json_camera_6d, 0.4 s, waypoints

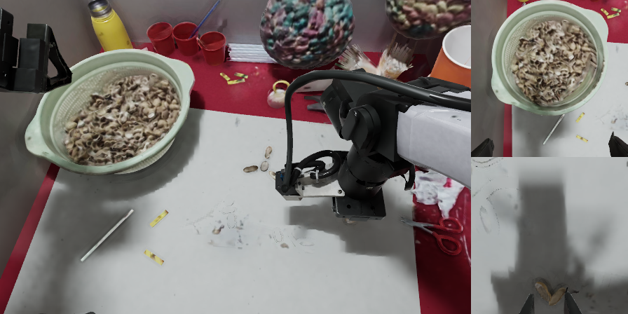R 178 80 526, 5 50 86, 8 -86 50, 23. L -236 -92 352, 8 2 100, 99 7 -8, 92. Camera 551, -4 -48 -88
{"right": {"position": [0.178, 0.080, 0.526], "rotation": [-0.996, -0.038, 0.084, 0.075, -0.865, 0.497], "gripper": 0.023}, "left": {"position": [-0.236, -0.092, 0.352], "rotation": [0.070, -0.997, 0.017, 0.995, 0.069, -0.079], "gripper": 0.092}}

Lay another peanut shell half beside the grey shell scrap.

{"right": {"position": [0.196, 0.089, 0.518], "rotation": [-0.986, 0.163, -0.032, -0.157, -0.856, 0.492], "gripper": 0.023}, "left": {"position": [-0.236, -0.092, 0.352], "rotation": [0.070, -0.997, 0.016, 0.995, 0.069, -0.079], "gripper": 0.092}}
